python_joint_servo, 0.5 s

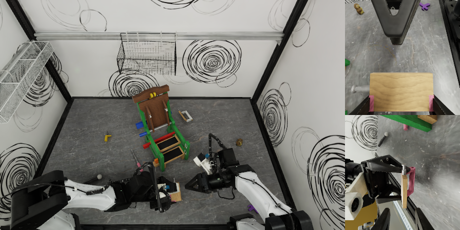R joints 9 65 30 -41 -59 4, 155 -133 117, -1 86 -51, 22 -49 -84, 33. L joints -64 90 30 25 10 18, 146 -59 70, 20 -80 -56, -98 -13 -16, 70. Camera -125 -53 897, 64 -1 -77, -1 -100 1
right.servo_j([0.159, 1.137, 0.518, -0.719, -1.028, 0.074])
right.gripper.move(0.033)
left.servo_j([-1.125, 1.579, 0.529, 0.428, 0.167, 0.317])
left.gripper.move(0.070)

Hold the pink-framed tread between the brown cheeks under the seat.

right.servo_j([0.158, 1.140, 0.514, -0.724, -1.070, 0.074])
right.gripper.move(0.034)
left.servo_j([-1.125, 1.571, 0.544, 0.468, 0.177, 0.318])
left.gripper.move(0.030)
